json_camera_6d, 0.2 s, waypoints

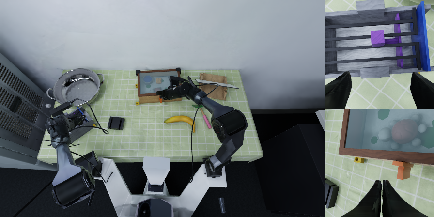R -3 -70 940, -54 7 84, 84 4 54, 0. L -447 83 836, -27 12 95, 80 -53 29, 65. Camera 938, 2 -46 -89
{"right": {"position": [-0.003, -0.070, 0.940], "rotation": [-0.005, -0.996, 0.085, 0.840, 0.042, 0.541], "gripper": 0.000}, "left": {"position": [-0.447, 0.083, 0.836], "rotation": [-0.539, -0.841, -0.051, 0.797, -0.529, 0.292], "gripper": 0.065}}

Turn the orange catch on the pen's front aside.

{"right": {"position": [-0.023, -0.074, 0.952], "rotation": [-0.016, -0.995, 0.102, 0.827, 0.044, 0.560], "gripper": 0.000}, "left": {"position": [-0.455, 0.084, 0.837], "rotation": [-0.594, -0.804, -0.010, 0.763, -0.567, 0.310], "gripper": 0.065}}
